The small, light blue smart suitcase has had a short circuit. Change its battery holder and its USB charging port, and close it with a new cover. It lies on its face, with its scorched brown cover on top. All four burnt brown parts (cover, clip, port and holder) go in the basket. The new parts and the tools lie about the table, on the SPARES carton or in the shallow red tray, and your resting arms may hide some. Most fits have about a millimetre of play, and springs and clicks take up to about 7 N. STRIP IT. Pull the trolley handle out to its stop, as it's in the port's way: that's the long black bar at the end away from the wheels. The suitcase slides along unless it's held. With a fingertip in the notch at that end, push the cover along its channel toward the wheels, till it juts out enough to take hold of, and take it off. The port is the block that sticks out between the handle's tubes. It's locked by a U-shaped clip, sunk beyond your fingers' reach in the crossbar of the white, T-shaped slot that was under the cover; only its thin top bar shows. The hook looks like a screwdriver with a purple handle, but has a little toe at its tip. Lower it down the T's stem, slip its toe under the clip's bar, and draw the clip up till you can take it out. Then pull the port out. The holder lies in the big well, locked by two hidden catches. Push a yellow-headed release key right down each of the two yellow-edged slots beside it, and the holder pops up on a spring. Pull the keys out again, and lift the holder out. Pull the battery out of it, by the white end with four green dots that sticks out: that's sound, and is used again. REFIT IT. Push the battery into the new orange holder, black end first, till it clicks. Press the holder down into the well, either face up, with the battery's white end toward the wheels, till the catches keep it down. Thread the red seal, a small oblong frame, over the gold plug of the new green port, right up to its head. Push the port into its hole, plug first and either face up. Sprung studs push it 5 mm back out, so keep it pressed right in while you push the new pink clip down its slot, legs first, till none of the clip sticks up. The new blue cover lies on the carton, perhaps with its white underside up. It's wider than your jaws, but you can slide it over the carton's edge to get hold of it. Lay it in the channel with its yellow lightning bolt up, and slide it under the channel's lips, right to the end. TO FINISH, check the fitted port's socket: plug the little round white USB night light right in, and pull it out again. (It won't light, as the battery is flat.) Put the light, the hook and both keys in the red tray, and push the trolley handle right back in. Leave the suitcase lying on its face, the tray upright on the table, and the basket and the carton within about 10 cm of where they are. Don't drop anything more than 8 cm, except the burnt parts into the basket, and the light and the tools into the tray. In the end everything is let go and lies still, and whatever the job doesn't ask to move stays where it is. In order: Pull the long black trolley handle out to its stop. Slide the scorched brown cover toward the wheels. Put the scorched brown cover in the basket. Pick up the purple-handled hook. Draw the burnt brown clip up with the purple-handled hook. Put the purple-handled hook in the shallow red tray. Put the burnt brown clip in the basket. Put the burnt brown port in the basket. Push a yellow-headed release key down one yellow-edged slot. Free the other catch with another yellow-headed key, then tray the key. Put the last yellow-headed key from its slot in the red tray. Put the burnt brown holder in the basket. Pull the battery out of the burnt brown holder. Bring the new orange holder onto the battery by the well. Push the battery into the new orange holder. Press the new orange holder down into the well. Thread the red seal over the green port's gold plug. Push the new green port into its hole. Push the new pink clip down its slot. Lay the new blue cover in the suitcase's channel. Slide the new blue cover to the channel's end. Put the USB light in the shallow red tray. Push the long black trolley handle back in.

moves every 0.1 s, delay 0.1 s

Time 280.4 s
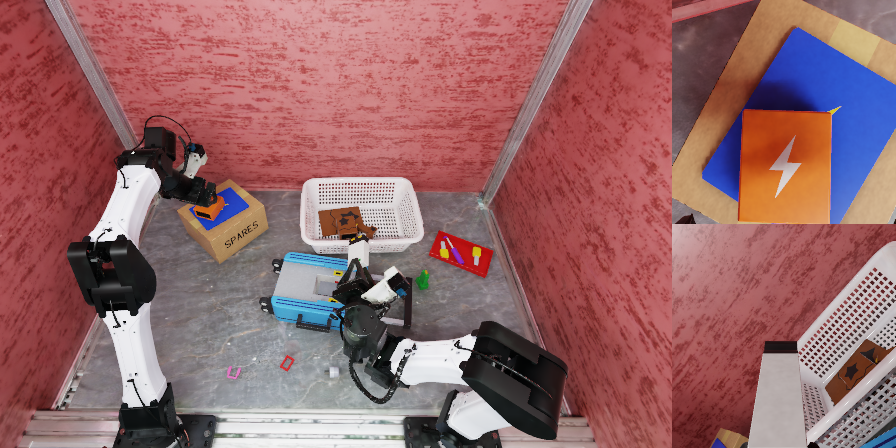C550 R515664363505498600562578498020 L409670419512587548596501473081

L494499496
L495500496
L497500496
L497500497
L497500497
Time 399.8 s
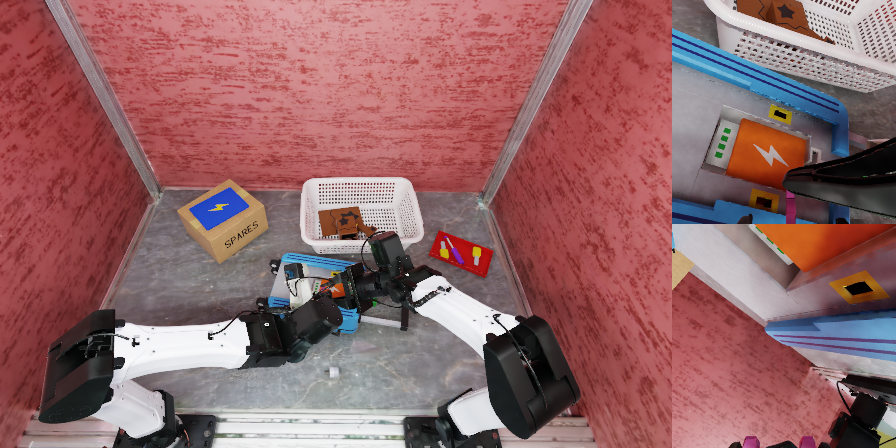C550 R496679351417554512525556421029 L494677350524552582591458500032

L500501499499500500469
L500500500500500500487
hold
hold
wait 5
R500499500500500500517
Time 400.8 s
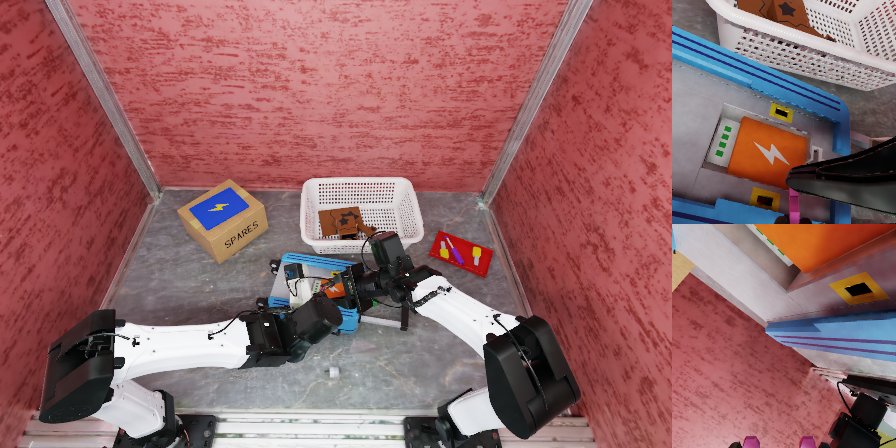C550 R496679352417554512525556421029 L494677350524553582591458500003

R500499500500500500517
R500499500500500500512
hold
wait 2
R507495500
R514491499
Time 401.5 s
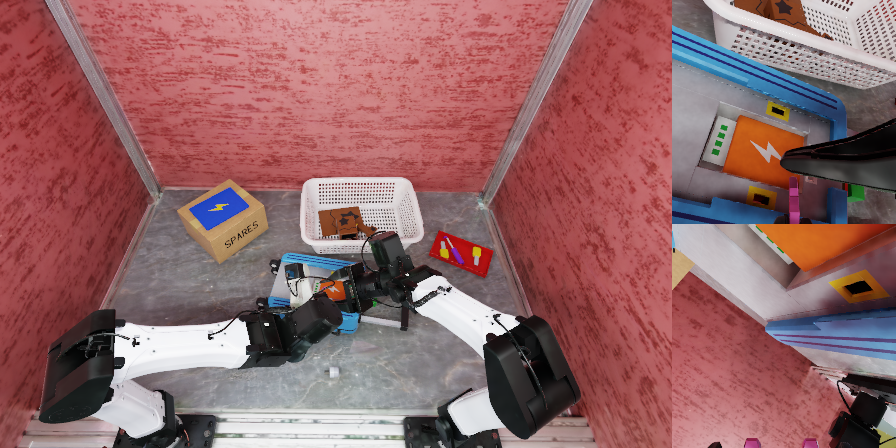C550 R496679351416554511525556421046 L494677350525553581590457499003

R519488497
R521486497
R529490495504499495500 L502501504496501503499
R537495494507500491500 L506503507492503506499
R529500494506499492500 L506502506493503506499
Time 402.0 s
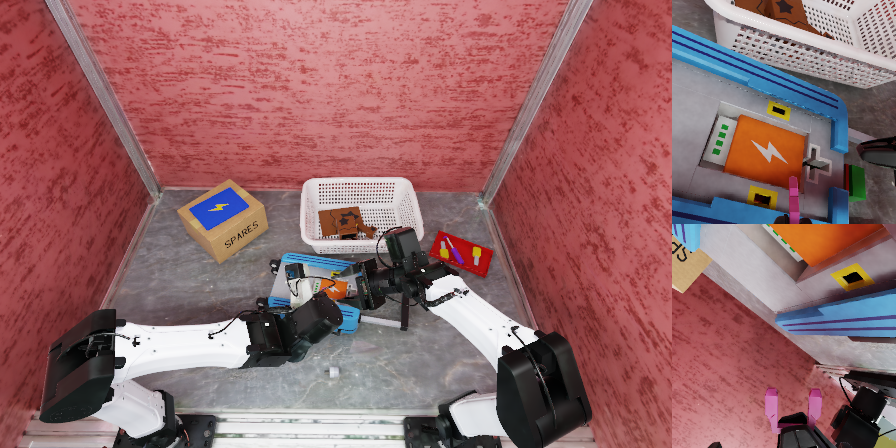C550 R505674351417554516524559423046 L495678351524555580591459500003

R532502494507500490500 L507503506491505507499
R537505495508501487500 L508506505488506508499
R544504495510502486500 L510507507486507509499
R549503496511502484500 L510508508485507510499
R548505494511501484500 L509510505485508511499
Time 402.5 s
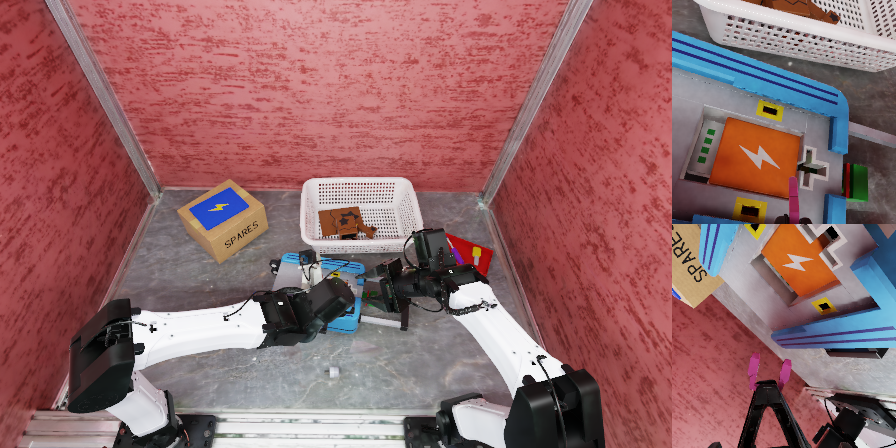C550 R519671351424560526527566430046 L499678355523565572594467500003

R547506494510501483500 L508510504484508512499
R547505493511501483500 L507511503484509512499
R548504493511501483500 L507510503484508512499
R547504493511500483500 L506510502484508512499
R547504493510500483500 L506511503483508512499
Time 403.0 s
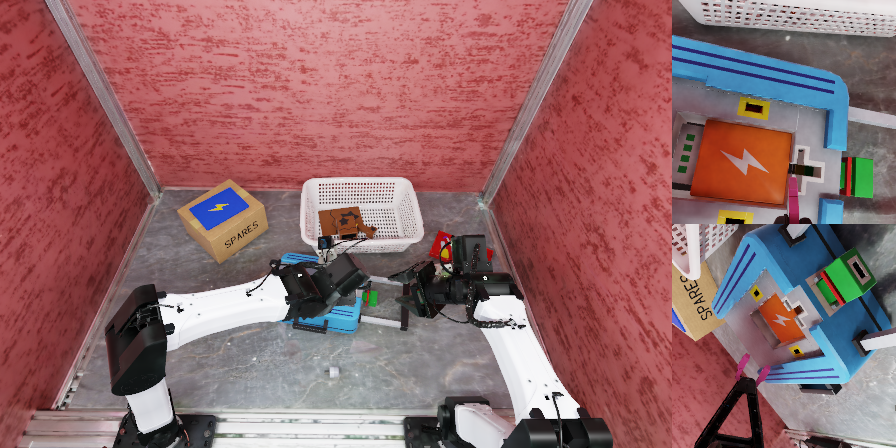C550 R538670350437566541534571439046 L505680360520578560598478496003

R546503493510499483500 L505512503482509513499
R539502494509499485500 L503512502483508512499
R534502494508498487500 L503514501481508513499
R530502494507498488500 L504515501479509515499
R515510498505492492460 L504518501480509514499
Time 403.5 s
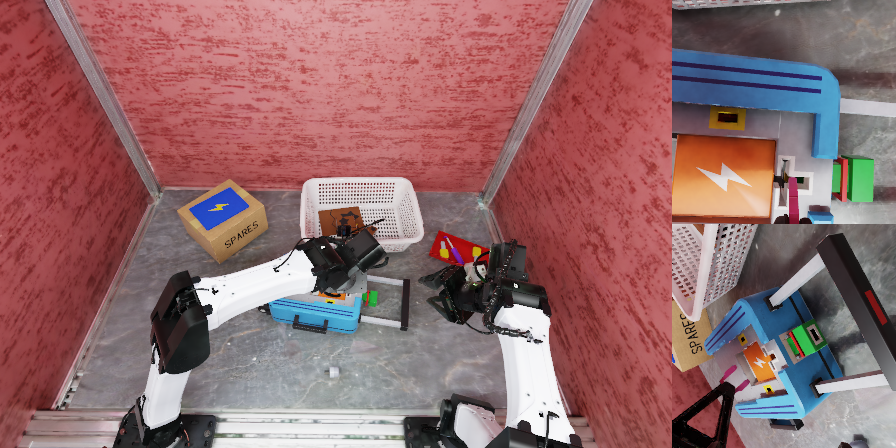C550 R554670349449569551543572446046 L511683365514589544599489490003

R499518503503487495460 L499522499481508514499
R484529508501480499475 L490525491484506512499
R476538511500476501500 L489524489488504509499
R481531508500482501500 L489517489492502506499
R481530510502481502500 L492511492494501503499
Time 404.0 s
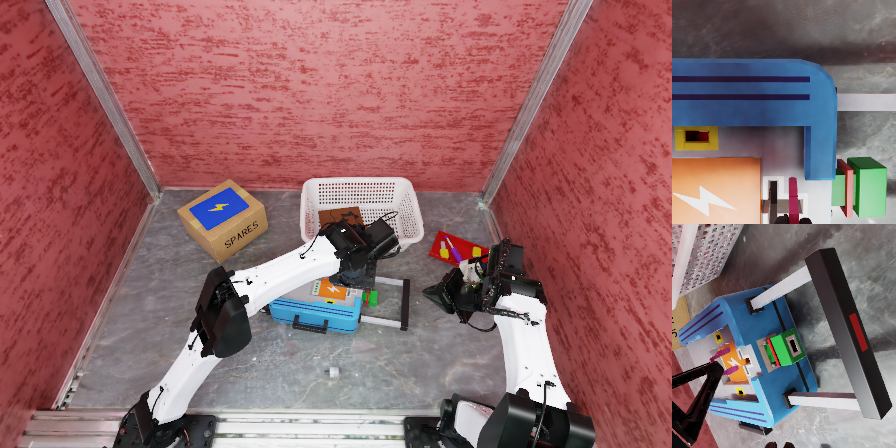C550 R551679351442570542554572456000 L513690366507595531599498484003

R480530512504480502500 L493507494495500502499
R482527509502483502500 L494506495496500502499
R480531508502482503500 L495504496497499501499
R478531509503480503500 L495504496497499501499
R480528507502483503500 L495503497497499501499
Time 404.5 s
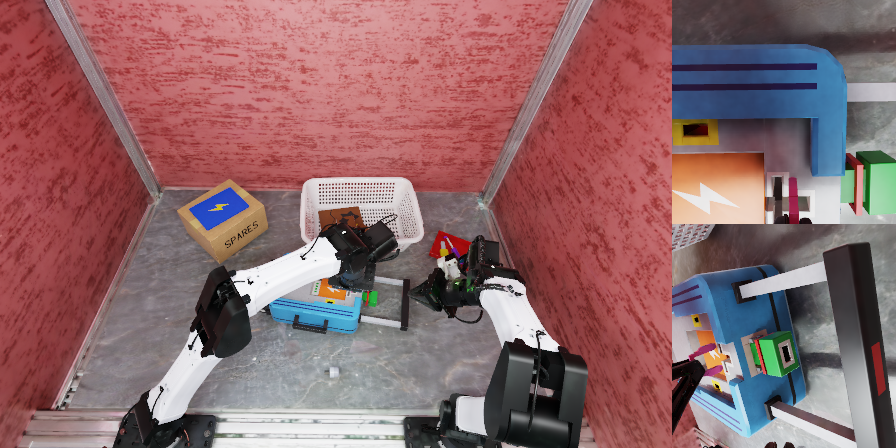C550 R545688356433568531561574471000 L512692365506595529599499483003

R479529507501482503500 L497500498
R479526509503482503500 L497499499
R483520508502486503500 L499498499
R482520507502488503500
R482516506503490503500 L500498500
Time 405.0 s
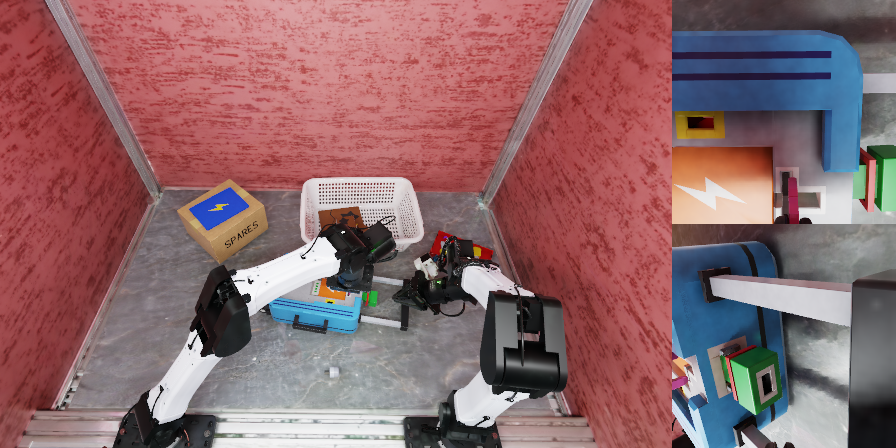C550 R539699359427566518564575482000 L511692365505596527599499483003

R483516506502491502500 L501498501
R484515503500494502500 L501498501
R486513503500497502500 L501498501
R489509501 L501498501
R493509498497499502500 L501498501
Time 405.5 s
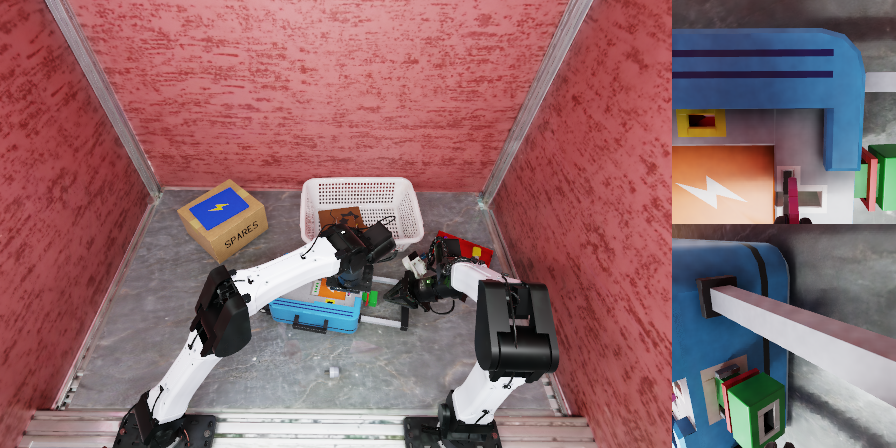C550 R534702362426565516564576491000 L511692364505596527599499484003

R496510495496500502500 L501498501
R497510493495500502500 L501498501
R497510492494500502500 L501498501
R497510491494499502500 L501498501
R494509492494499501500
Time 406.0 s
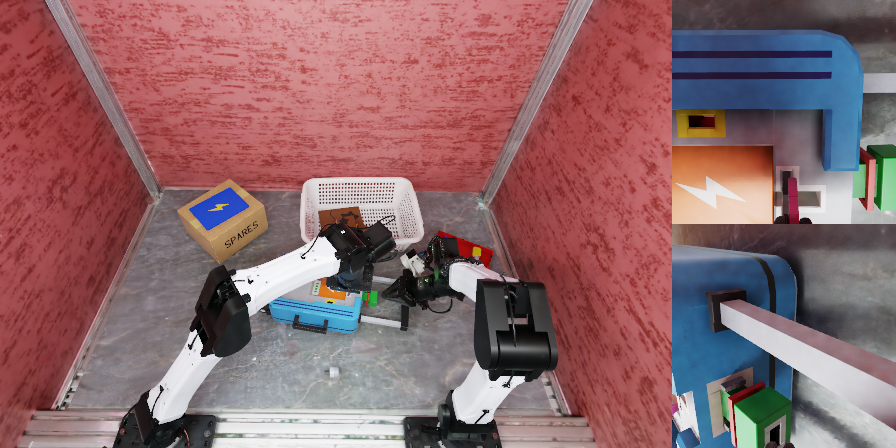C550 R533703362425564516564577491000 L511692365505596527599499484003

R492506494496499501500
R491502497
R492501499
R492500501
R492500501
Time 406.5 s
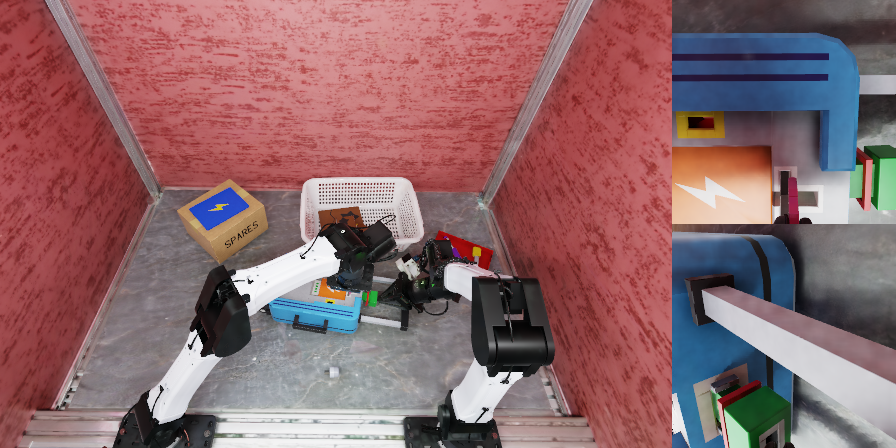C550 R530704361424564513563577489000 L511692365506596528599499484003

R492500502
R492500502
R495500502
R498501502
hold
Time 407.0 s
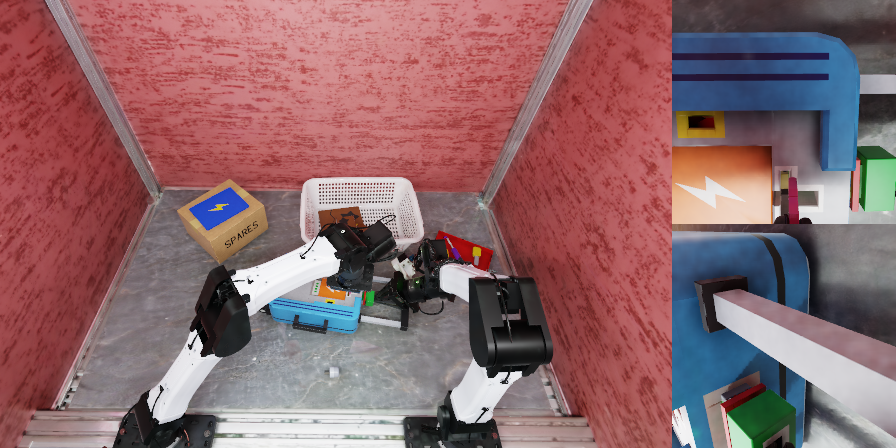C550 R528704361424564513562577488000 L511692365506596527599499484003

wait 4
L499500499
L498499499
L498499499
L498499499
L498499499
L498499499
L498499499
hold
L499498500
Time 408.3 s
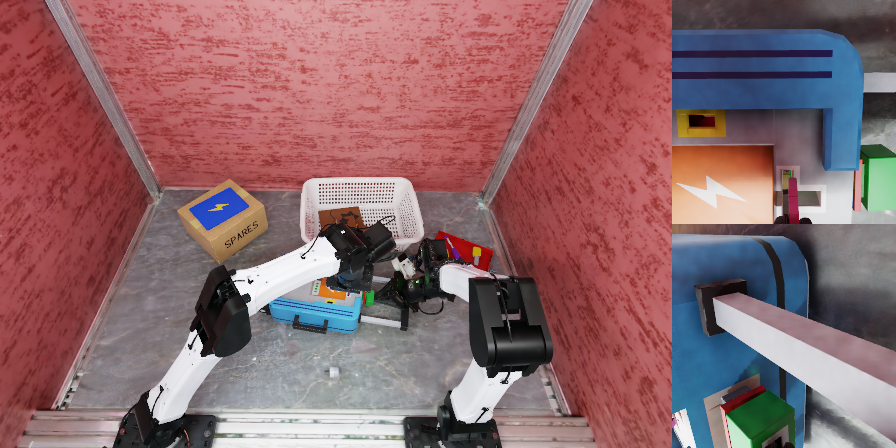C550 R528704361424564513562577487000 L511692364505596527599500484003

L500497500
L501496500
L501495501
L501496501
L501497501
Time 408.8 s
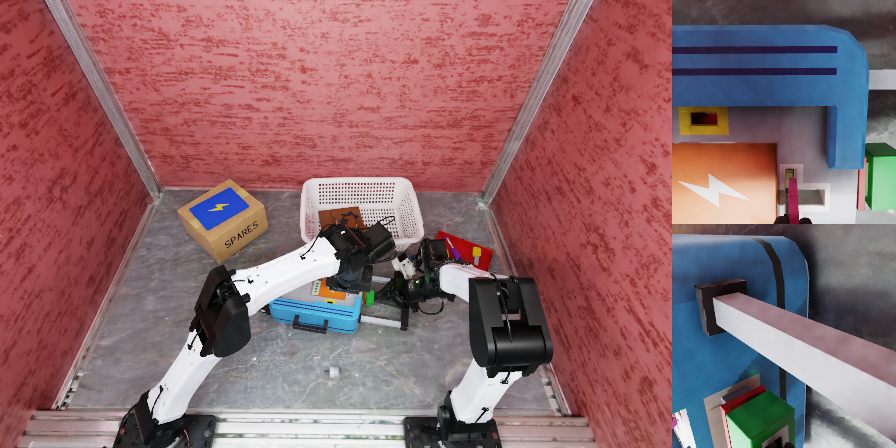C550 R528704361424564513562577487000 L511692364505596527599500484003

hold
hold
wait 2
R499501500500500496500
R499502500500500492500
R499501500499500489500
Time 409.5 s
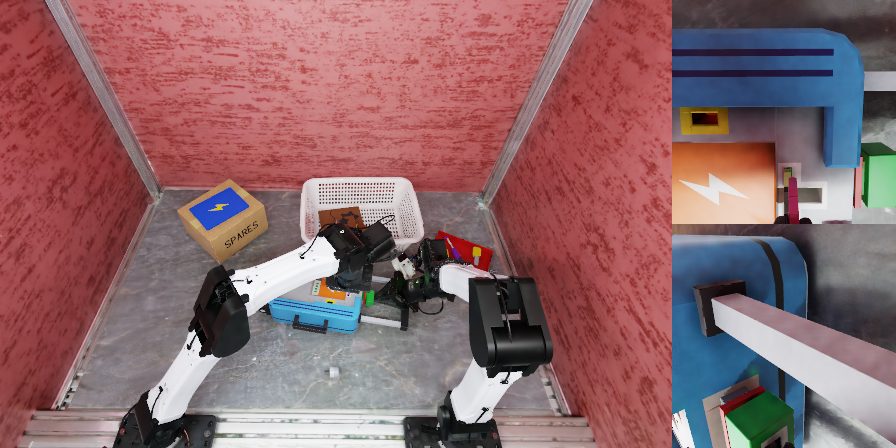C550 R528705362426566513564576487000 L511692364505596527599499484003

R499500500499500488500
R498497500499500492500
R498495500499499496500
R498493500
R498492500
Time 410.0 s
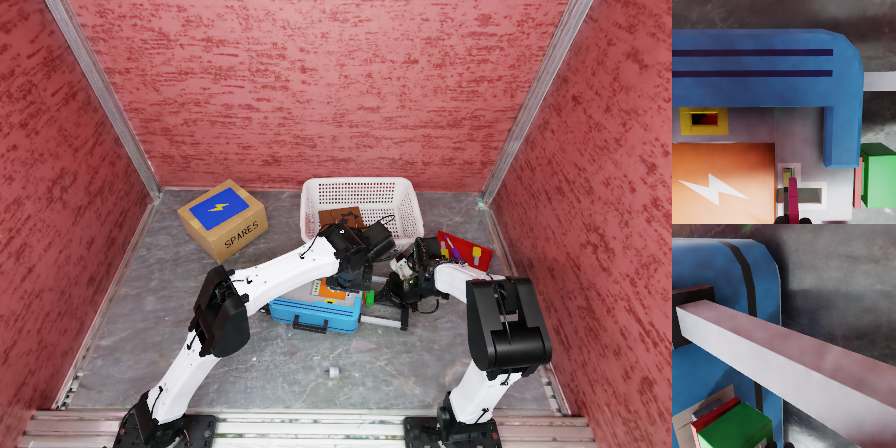C550 R528707361433573512572568487000 L511692364505596527599499484003

R499492501
R501492502
R501493503
R501495502
R501496501
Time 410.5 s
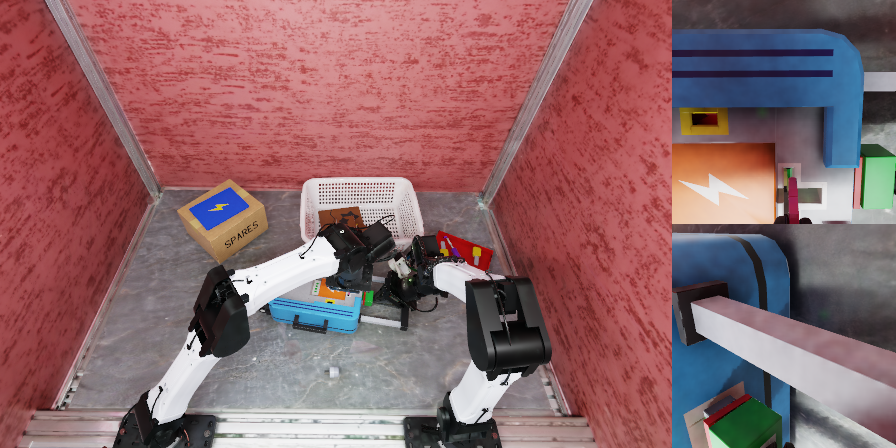C550 R527706361433573511572568487000 L511692364505596527599499484003

R501497501
R501497502
R500497502
R500498501
hold
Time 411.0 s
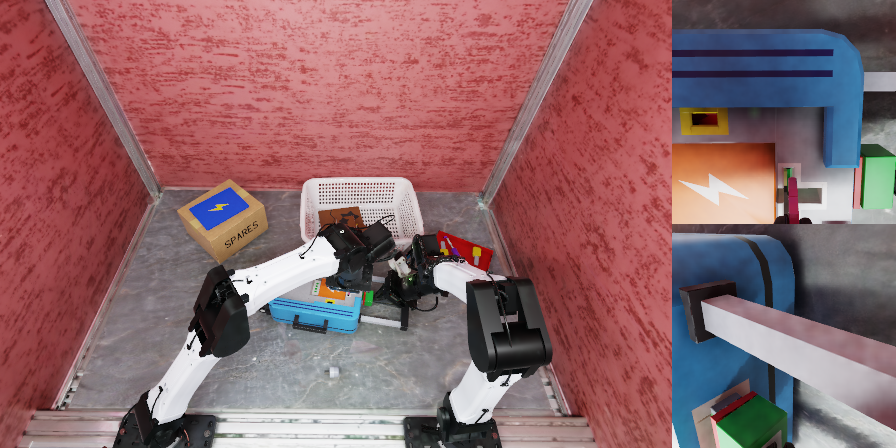C550 R527705361433573512572568487000 L511692364505596527599499484003

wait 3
L500503500
L500506500499500501499
L500509500499500502499
L499511499498500503499
L499514499498500503499
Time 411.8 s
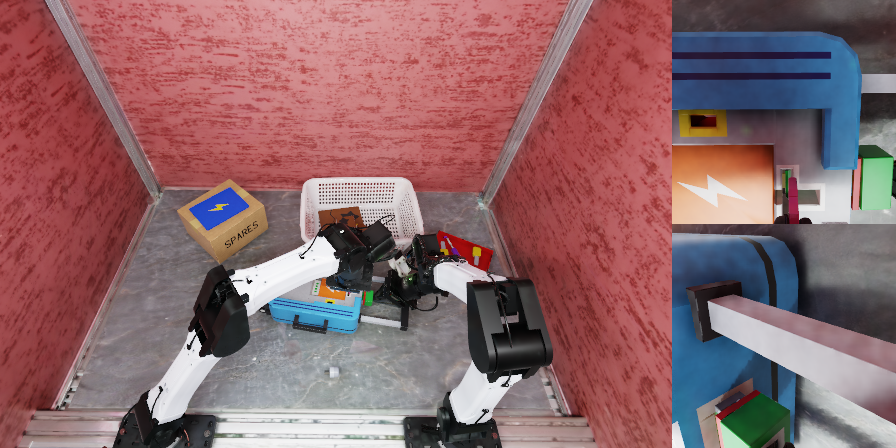C550 R527704361432573512572569488000 L511692365506596528599499484003

L499517499497500504499
L498518498497500504499
L498517498497500504499
L498517498497500504499
L498517498497500504499
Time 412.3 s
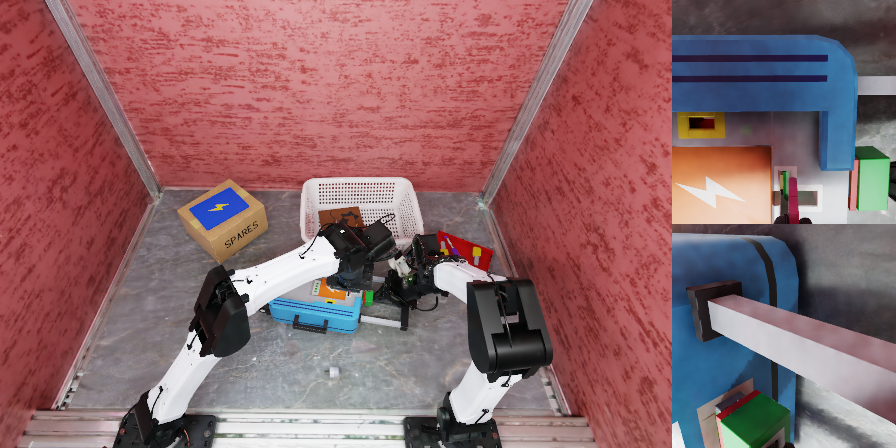C550 R527704361432573512572569488000 L511691365506596528599498484003

L498517498497500504499
L498517498497500504499
L498515498497500504499
L498512498498500503499
L498512498498500503499
L497512498498500503499
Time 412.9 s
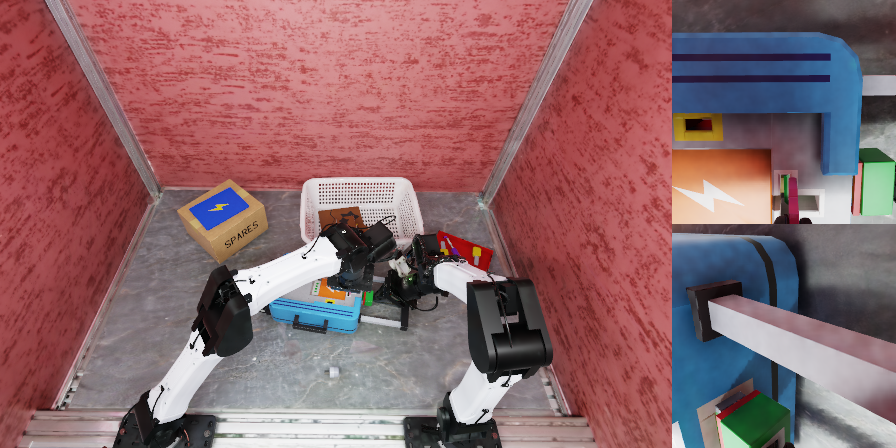C550 R527704361432573512572569488000 L511693365505596527599500484003

L498507498499500502499
L498503498
L498498498500500500499
L498494498
L498495498
L498495498
L499495499
L499494499
L499494499
L499495499
L499495499
L500495499
L500495499
L500495499
L501495500
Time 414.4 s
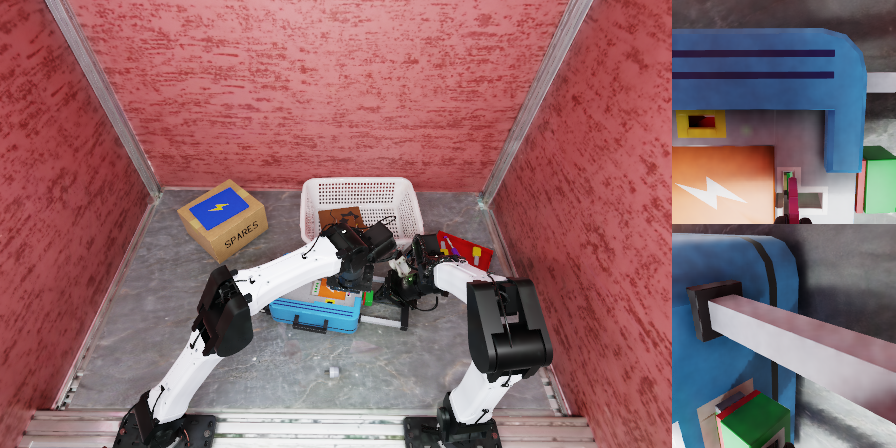C550 R527704361432573512572569488000 L510693364503597526599501484003

L502495501
L502495502
L502495501
L502495501
L502495501
L502495501
L502495501
L502495501
L502496501
L501496501
L501497501
hold
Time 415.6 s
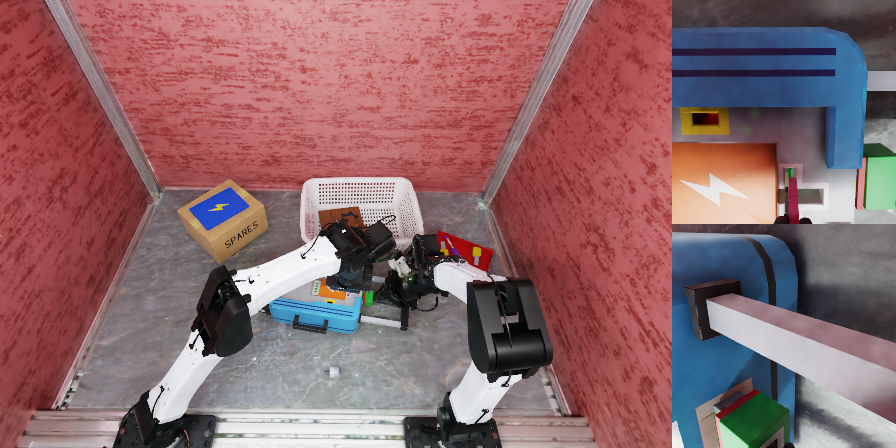C550 R527705361432573512572569488000 L511692364504596527599500484003

hold
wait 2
L500504500
L499507500500500501499
L499510499499500502499
L498514499498500503499
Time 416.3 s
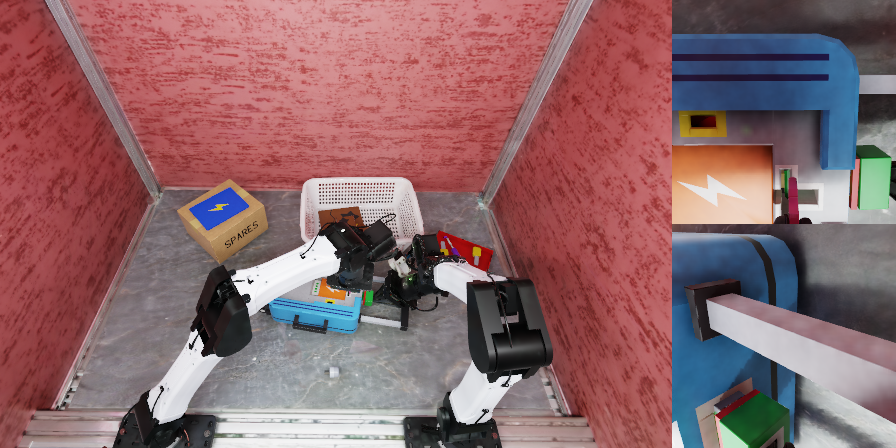C550 R527705361432573512572569488000 L511691365506596528599499484003

L497514498498500503499
L497517498498500504499
L497520498497500505499
L496520497497500505499
L496520497497500505499
L496520497497500505499
L496520497497500505499
L496519497497500505499
L496519497497500505499
L496518498498500504499
L496513498498500503499
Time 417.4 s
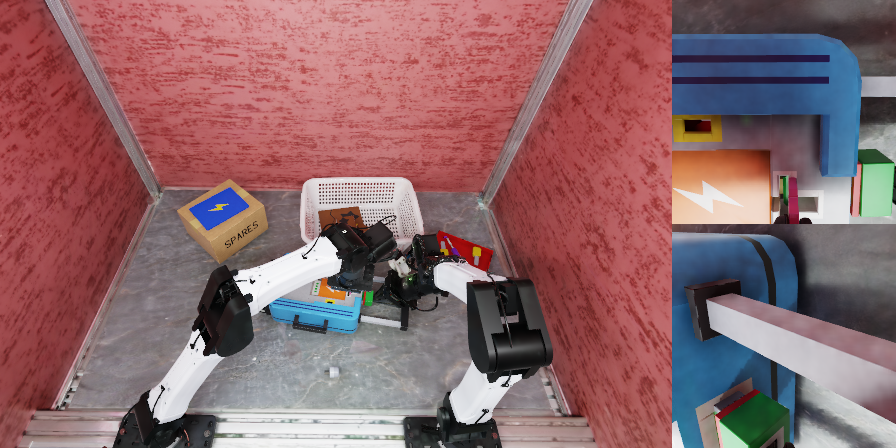C550 R527705361432573512572569488000 L511693365505596527599500484003

L496513498498500503499
L496513498497500503499
L497508498498500502499
L497503498498500501499
L497499498499499500499
L497495498500499499499
L497495498
L497495498
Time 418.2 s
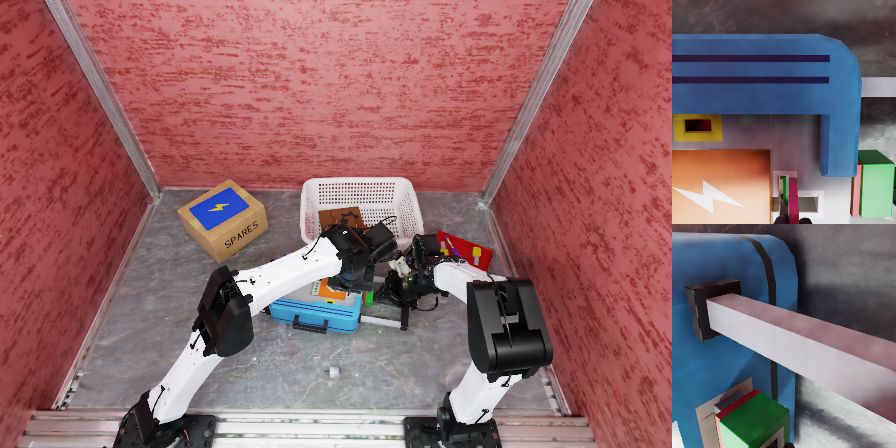C550 R527705361432573512572569488000 L511693365505596528599500485003

L497495498
L497495498
L497495498
L497495498
L497495498
L498495499
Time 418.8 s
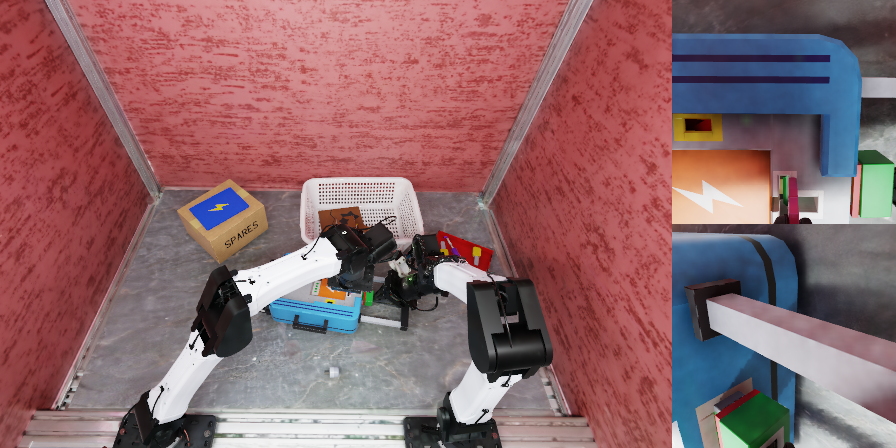C550 R527705361432573512572569488000 L511693365505596528599499485003

L499495499
L499495499
L499495499
L499495499
L500495500
L502495501
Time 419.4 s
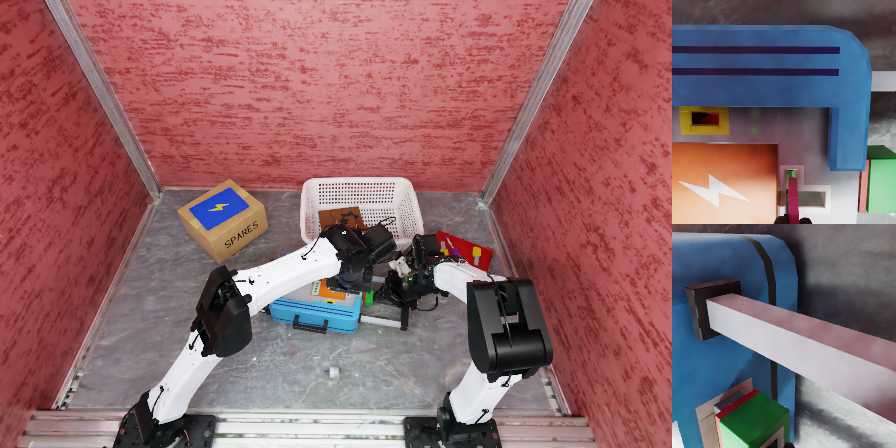C550 R527705361432573512572569488000 L510693364503596527599501485003

L502495502
L503496502
L503497502
L503499502
L503499502
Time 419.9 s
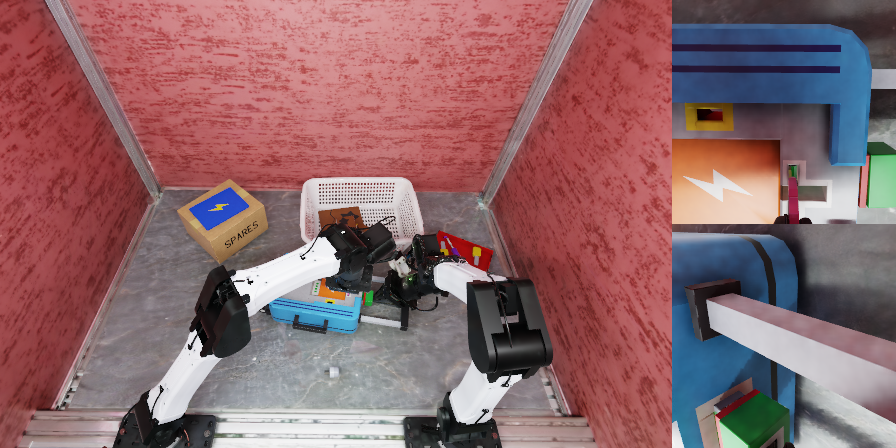C550 R527705361432573512572569488000 L510692364504596527599500485003

L502499502
L502499502
L502499501
L502499501
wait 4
L499499500
L498499500
hold
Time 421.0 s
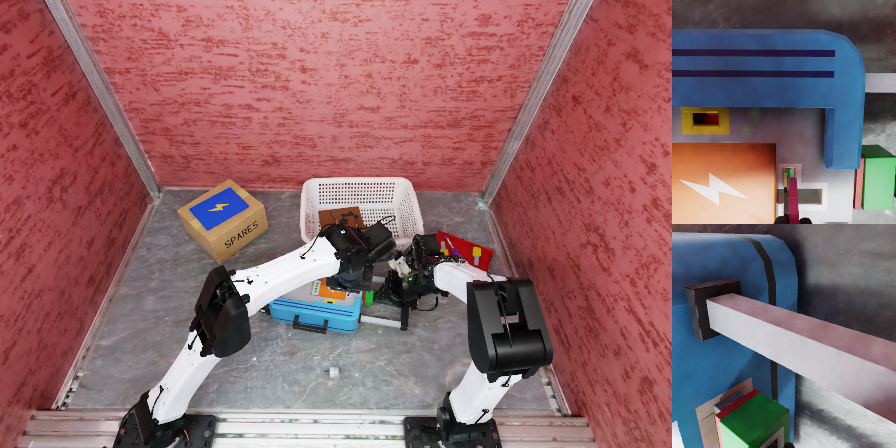C550 R527705361432573512572569488000 L511691364505596528599499485003

hold
L498503500
L498505499
L498505499
L498505499
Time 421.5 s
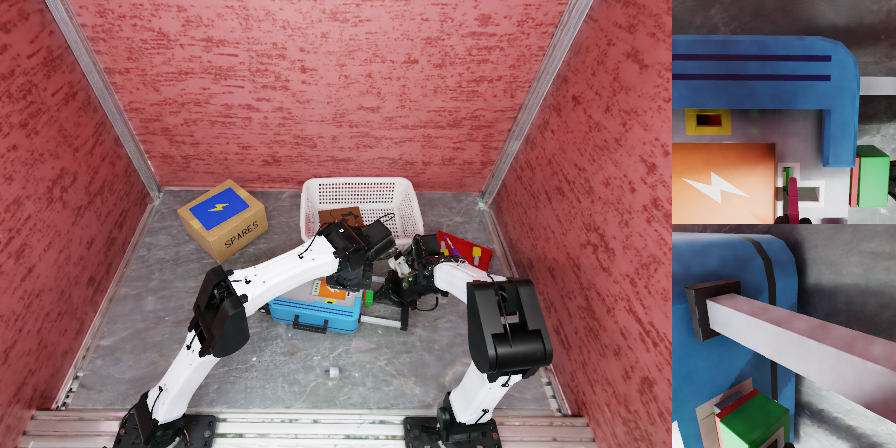C550 R527705361432573512572569488000 L511691365506596528599499485003

L499503499
L499502500
L499502500
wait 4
L500504499499501501499
L500508499499501502499
L500510499498501502499
L499513499498500503499
L499513500498500503499
L499516500498500504499
L499519500497500504499
L499519500497500504499
L499519499497500504499
L499516499498500504499
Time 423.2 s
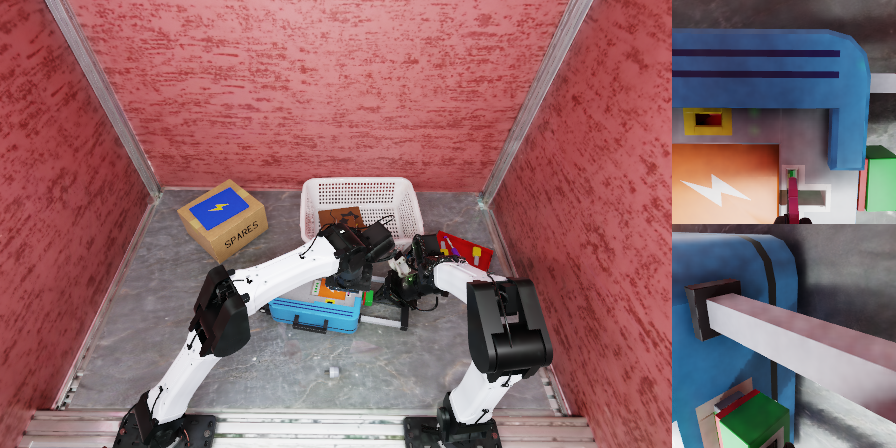C550 R527705361432573512572569488000 L510692365504596527599500485003

L499515499498500503499
L499514499498500503499
L499514499498500503499
L500513499498500503499
L500510499
L499505499
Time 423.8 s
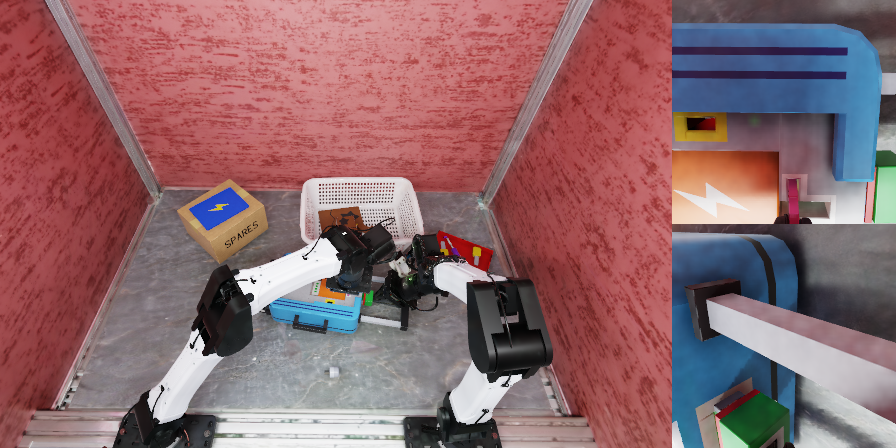C550 R527705361432573512572569488000 L510696365503597526599501485003

hold
hold
hold
R498501501
R496501501
R495501501
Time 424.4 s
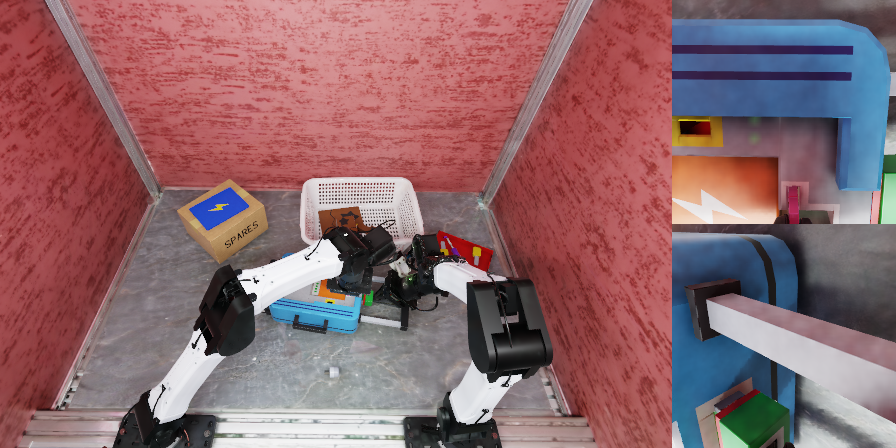C550 R527705361432573512572569488000 L510696365502597525599502485003

R494501501
R494501501
R495501502
R496501502
R496501502
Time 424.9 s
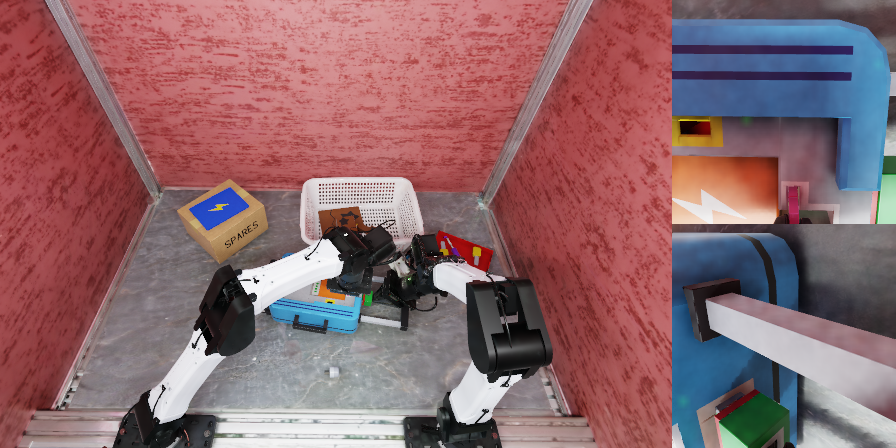C550 R527705361433573511572568486000 L510696365502597525599502485003

R496501502
R496501502
R497501502
R498501501
hold
hold
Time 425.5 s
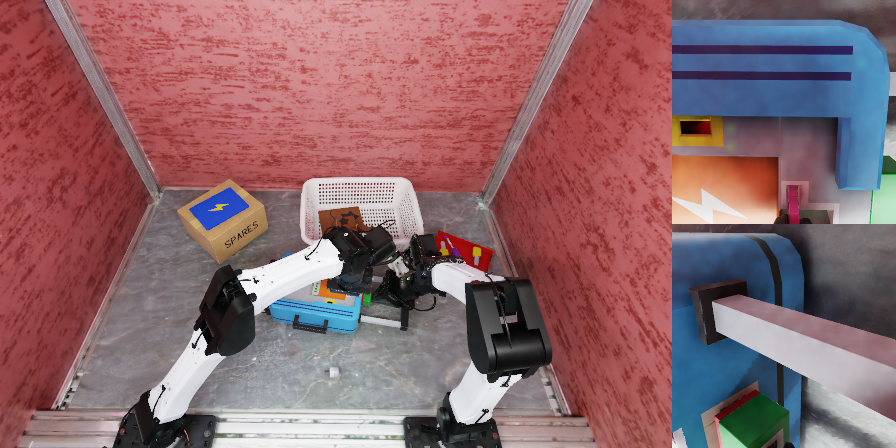C550 R526705361433573511572568487000 L510696365502597525599502485003

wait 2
L500499500500500500516
L500500500500500500516
L500500501500500500512
L502500502
L502500502
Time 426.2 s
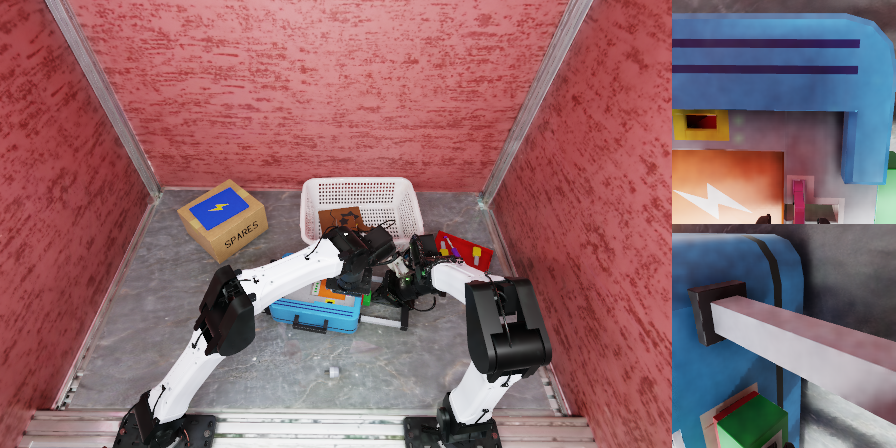C550 R526705361433573512572568487000 L510696364501597525599503485017

L503501502
L502494501
L502487500
L501489500
L499496499
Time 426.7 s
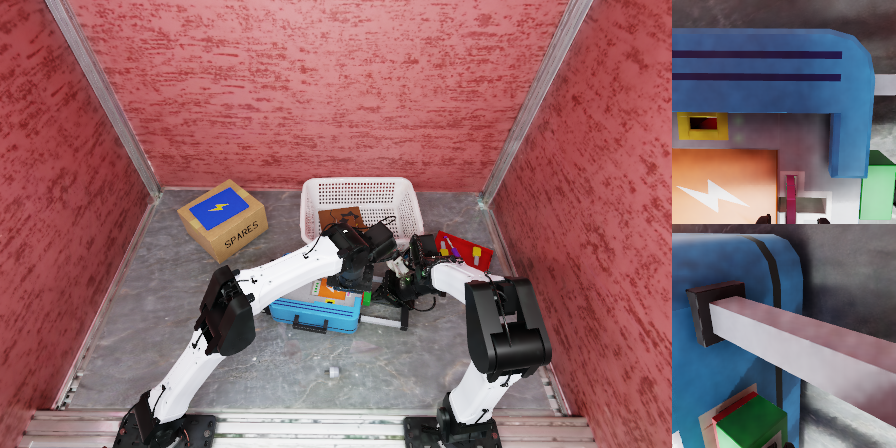C550 R526705361433573512572568487000 L511691365504596527599500485017

L496506497498500503500
L497507497498500503500
L498506499
L499505500
L499504500
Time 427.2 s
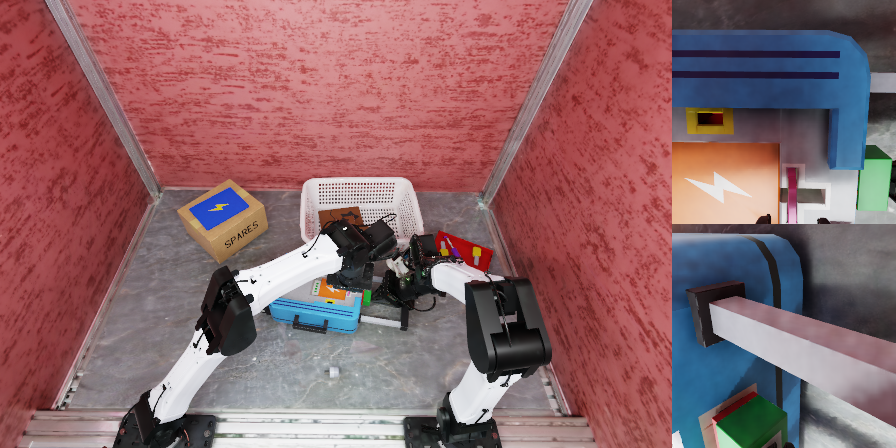C550 R526705361433573512572568487000 L510692365502597525599502485017

hold
hold
L500500500501500500483
L500500500500500500483
L500500500500500500495
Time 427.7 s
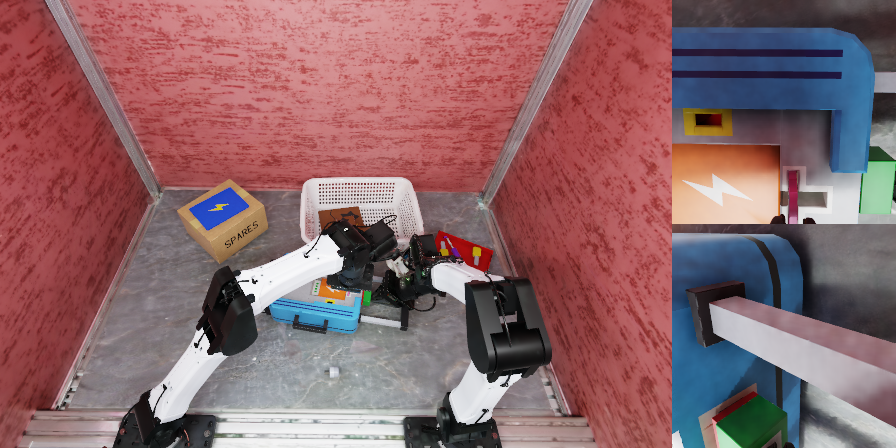C550 R526705361433573512572568487000 L510692365502597525599502485000

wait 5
L500503500
L499506500500500501500
L499509499
L499511500499500502500
L499511500
L500511501499500502500
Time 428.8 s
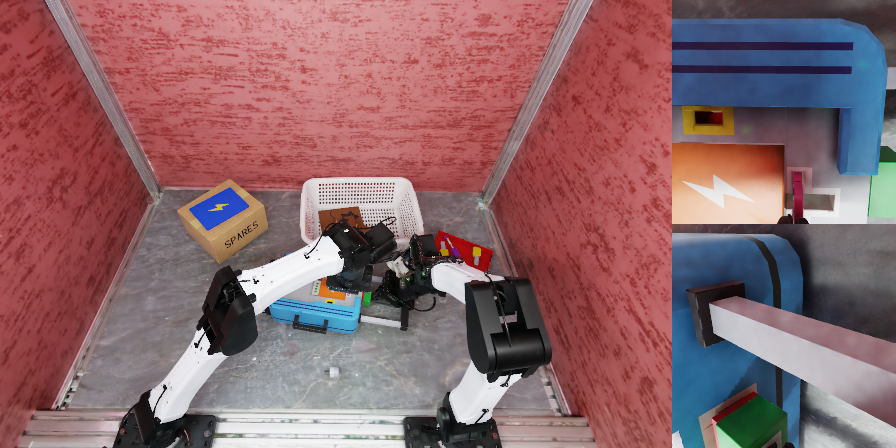C550 R526705361433573512572568487000 L510694364500597524599504485000

L500511501
L500513501499500502500
L500513501499500502500
L500514500498500503500
L499516499498500503500
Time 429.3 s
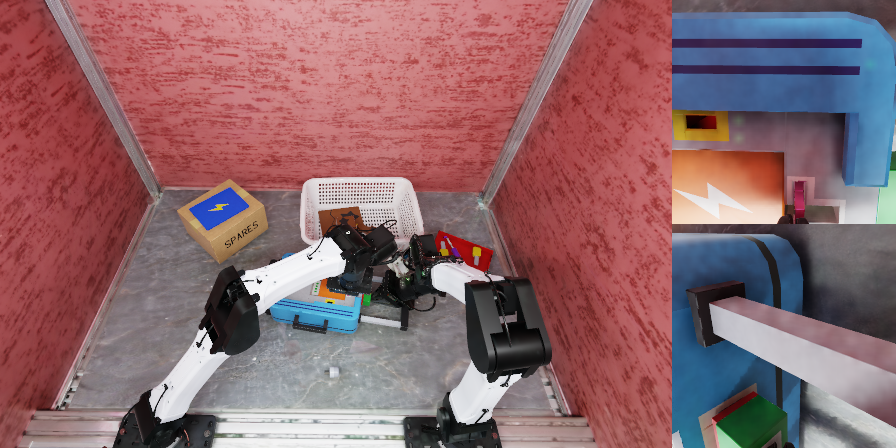C550 R526705361433573512572568487000 L510697364499597523599505485000

L498516498497500503500
L497519497497500504500
L497521496496500504500
L496524495495501505500
L495526494495500505500
L496525494495500505500
L496525494495500505500
L495525495495500505500
L496525495495500505500
L496525495495501505500
L497525495495501505500
L496525495495500505500
L496525495495500505500
L499517498497500503500
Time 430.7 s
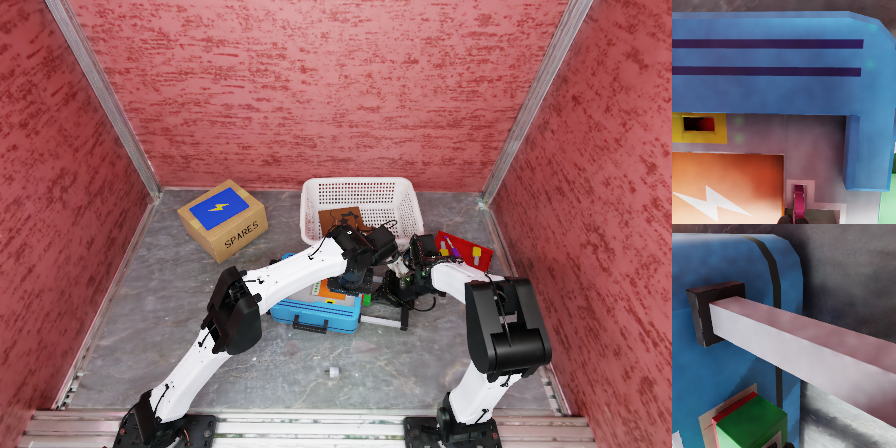C550 R526705362433573512572568487000 L510698364497597522599506485000

L501505501500500500500
R500501500 L501499501
L501494500
L501488499501500499500
L501483498
